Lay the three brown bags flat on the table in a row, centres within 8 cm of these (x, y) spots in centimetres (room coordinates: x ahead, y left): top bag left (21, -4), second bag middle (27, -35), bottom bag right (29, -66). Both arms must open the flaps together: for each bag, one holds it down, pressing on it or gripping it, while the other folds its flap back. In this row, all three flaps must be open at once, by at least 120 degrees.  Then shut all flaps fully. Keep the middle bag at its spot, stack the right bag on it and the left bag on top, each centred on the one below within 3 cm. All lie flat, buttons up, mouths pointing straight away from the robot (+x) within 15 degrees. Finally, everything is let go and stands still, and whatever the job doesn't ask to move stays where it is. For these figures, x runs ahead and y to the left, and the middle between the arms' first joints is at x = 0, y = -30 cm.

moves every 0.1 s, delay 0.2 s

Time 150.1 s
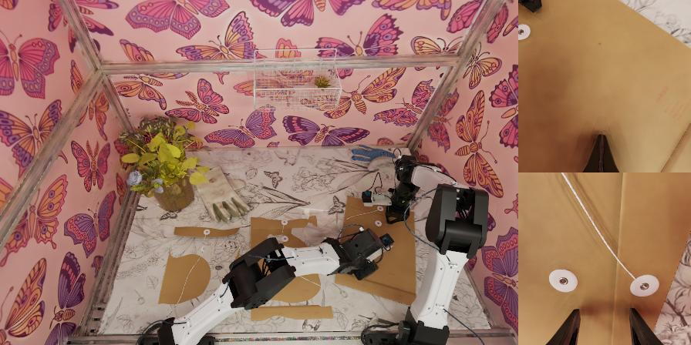C551 R611723379500600498530502595047 L582722338559577525539500408000

R497505499 L499453503
R497505499 L502447504502499497500
R497505498 L504443505503499495500
R497504498 L506441506504499493500
R497504498 L506442506504499493500
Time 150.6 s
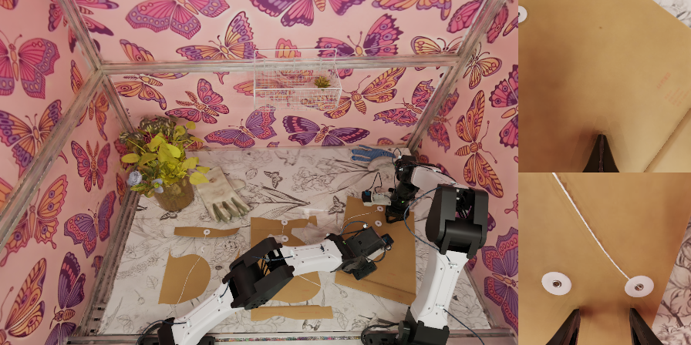C551 R611723379500600500530500595047 L579722337552582522539500408000

R497504498 L506440506504499492500
R498503498 L508437507505499491500
R498503498 L508437506505499491500
R498503498 L508436507505499491500
R498503498 L508437506505499491500
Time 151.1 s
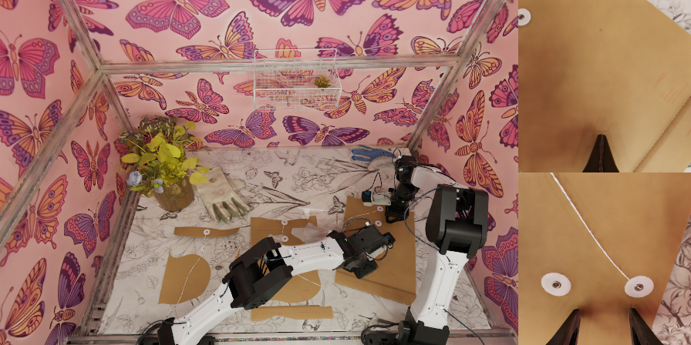C551 R611723379501600500531500595047 L579719337550584521539500408000

R498503498 L507440506505499490500
R498503498 L506444506505499490500
R498503498 L506446506505499491500
R498503498 L506448506505499491500
R498503498 L506450505504499491500
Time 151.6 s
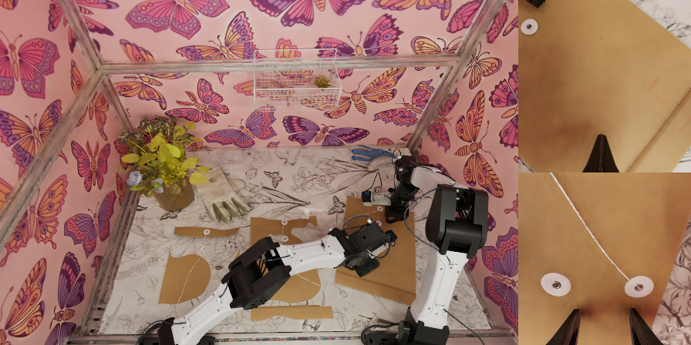C551 R611723379501600500531500595047 L579716337551583522539500408000

R498503498 L506452505504499491500
R498503498 L506460505504500493500
R498503498 L504474504503500495500
R498503498 L502490502
R498503498 L499503500
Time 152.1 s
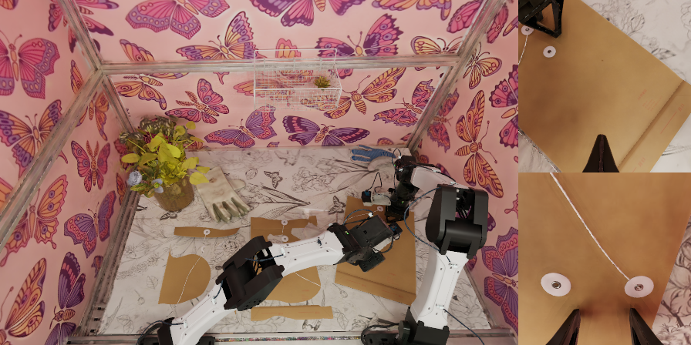C551 R611723379501600500531500595047 L581704338557579525540500408000

R498503498 L499507499
R498503498 L499507499
R498503498 L499507499
R498503498 L499507500
R498503498 L499507500
R498503498 L499507499
R498503498 L499507499
R498503498 L499506499
R498503498 L500504500
R498503498 L500503501
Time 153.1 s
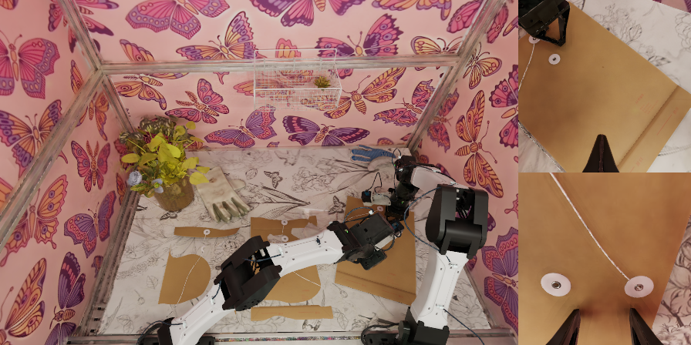C551 R611723379501600500531500595047 L581702339557578525540501408000

R498503498 L500502501
R498503498 L501502500
R498503498 L501502500
R498503498 L501502500
R498503498 L500502500
R498503498 L500502500
R498503498 L500502500
R498503498 L500502500
R498503498 L500503500
R499493497499508501460 L493503508492497498540
R501483495499516501460 L486504517484494495540
R501473489497523502474 L480504523478492492530
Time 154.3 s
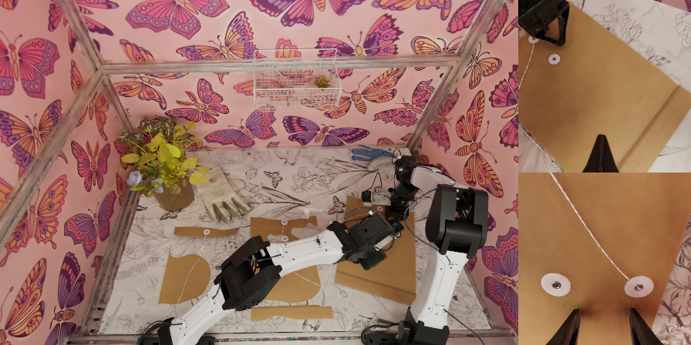C551 R611723380501600501532499595037 L581703339558578525540501408006

R503464486497526502495 L476502528474490491505
R507455488499529501500 L479497525473491489500
R511448494502530500500 L484491518472492487500
R515448493504531499500 L486493513472493487500
R518452488503531499500 L486495511471493487500
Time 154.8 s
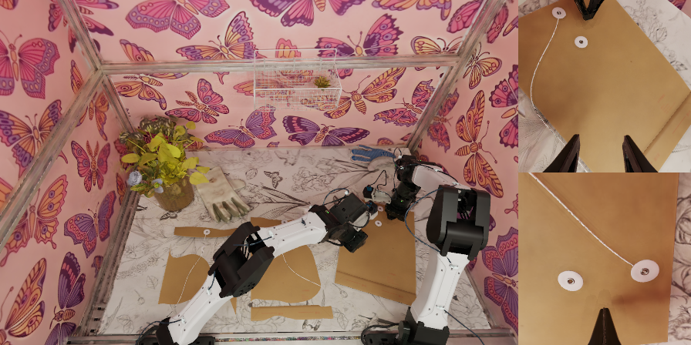C551 R610719376500600496554504584000 L572706351561578515550477417042

R522459482502531500500 L488498509471493487500
R524465479502531500500 L490501507470493488500
R525473477502531500500 L493506504470493488500
R524480474501531499500 L495509502469493489500
R521487477501530499500 L497509501469493488500
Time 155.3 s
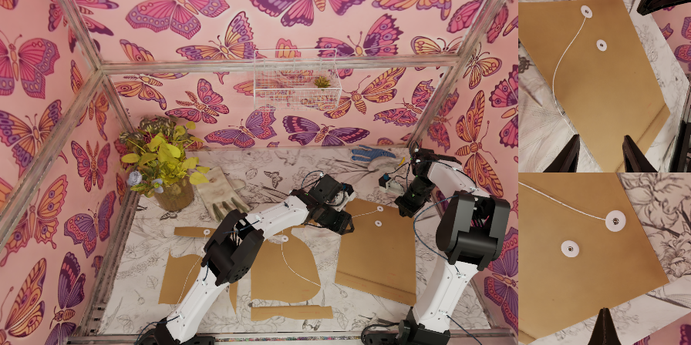C551 R616708371499600497580502559000 L565705359571571500554446436042

R519491481502530499500 L498507501470493488500
R517493487503530498500 L499506500470492488500
R517494492505531498500 L500505500470492488500
R516494497506531497500 L502505499473494488500
R516495499506531497500 L502505499477495489500
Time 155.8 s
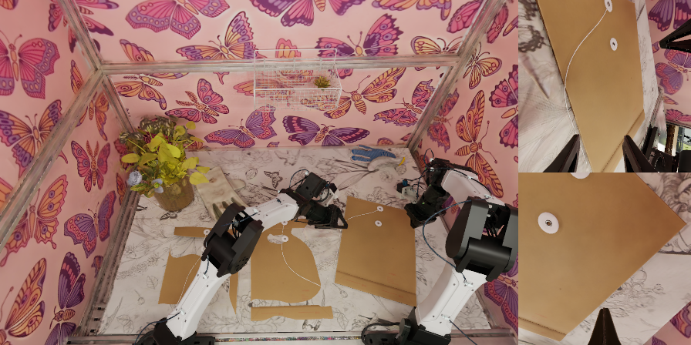C551 R621709361498600493596504527000 L563710363580559488552423464042

R514496501506531497500 L502505499484497492500
R514496502506531497500 L503505499489499495500
R513496503506530497500 L503504499494500496500
R513495504506530496500 L503506499495501497500
R512496505506522496500 L502503499496501497500
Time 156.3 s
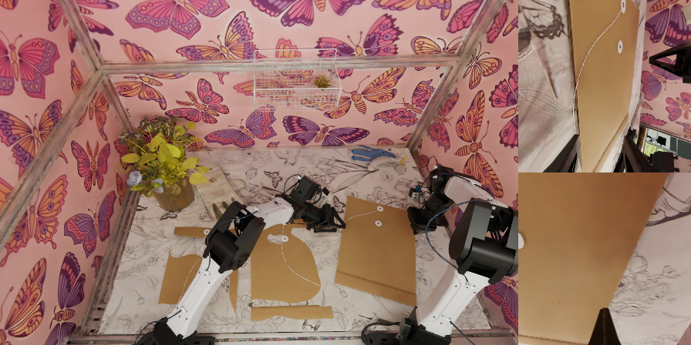C551 R623714358497600493600503492000 L563714363585550483548413485042

R512496505506514497500 L501502498497501498500
R513496506506508497500 L500499498497501498500
R513496506506505497500 L500498498497502498500
R512497506505504497500 L500498497497502499500
R511498505505503497500 L499499497497502499500
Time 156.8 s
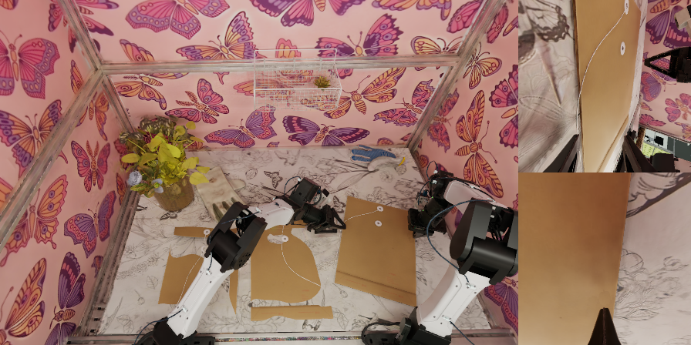C551 R624717357497600495596501473000 L564716364586548483546413485042

R512496505504502497500 L499499498497501499500
R511497505504502498500
R512498506504502498500
R511501505504502498500
R510503504503502498500
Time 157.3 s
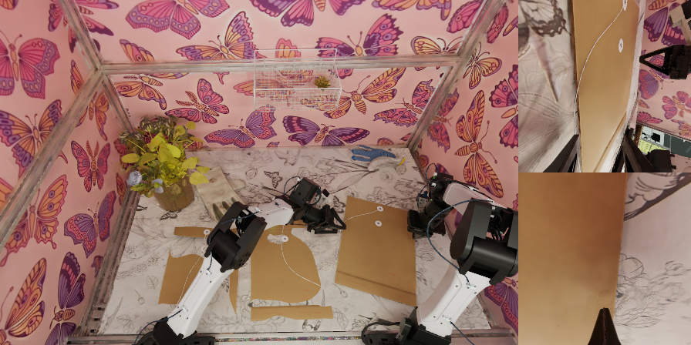C551 R624719357498600496596501472000 L564715363586547481545412487042

R510501504503502498500
R510499505502502498500
R510497505502501498500
R510497504
R510497504
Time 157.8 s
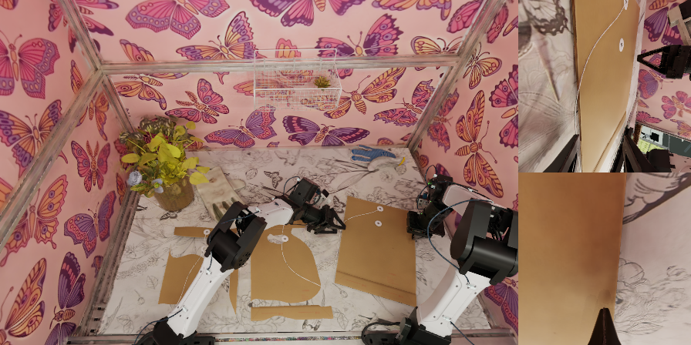C551 R624721357498600498596501471000 L563715363586547481545412487042

R510497504
R509497504
R507496504
R505496504
R503497503
R502498501
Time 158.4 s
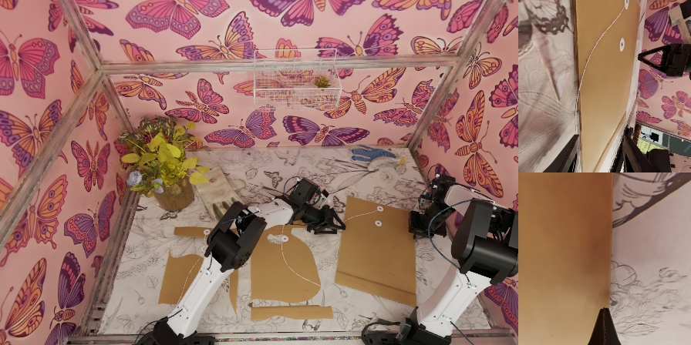C551 R626721358498600498595501470000 L563716363586547481545412488042

hold
hold
hold
hold
hold
